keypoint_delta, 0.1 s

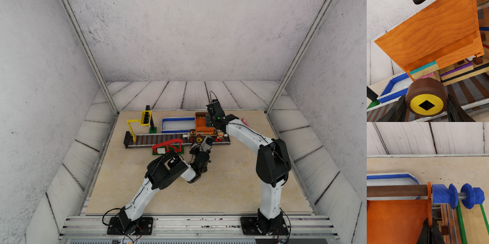R 165 700 632, 3 67 74, 100 -3 0, 4. L 82 779 540, -2 2 100, 90 44 1, 51. Camera 880, -1 75 66, 100 1 0

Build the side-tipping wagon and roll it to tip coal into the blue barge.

R500500500504500500496500500 L501500499464482499537518500
